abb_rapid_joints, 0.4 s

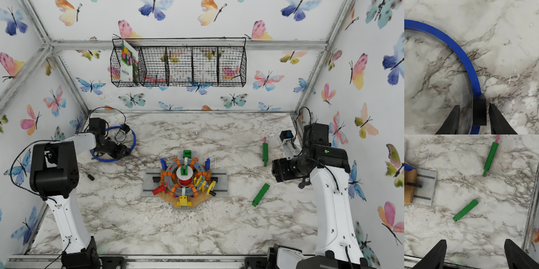R joints -12 69 73 -71 -8 -21, 254 -333 232, 41 7 -91, 18 -98 0, 73. L joints 6 121 80 -26 22 36, 469 299 28, 39 -33 -86, -58 -82 4, 36. Camera -122 -60 883, 63 0 -78, 0 -100 0
T_ROB_R: MoveAbsJ [-12.0,69.2,72.8,-71.3,-8.2,-20.9], vmax, fine, tool0;
T_ROB_R: g_MoveTo 73.1;
T_ROB_L: MoveAbsJ [6.4,121.4,79.7,-26.2,22.4,36.4], vmax, fine, tool0;
T_ROB_L: g_MoveTo 36.4;

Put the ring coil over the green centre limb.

T_ROB_R: g_MoveTo 73.9;
T_ROB_L: MoveAbsJ [5.6,121.4,79.9,-26.1,21.3,35.6], vmax, fine, tool0;
T_ROB_L: g_MoveTo 36.8;
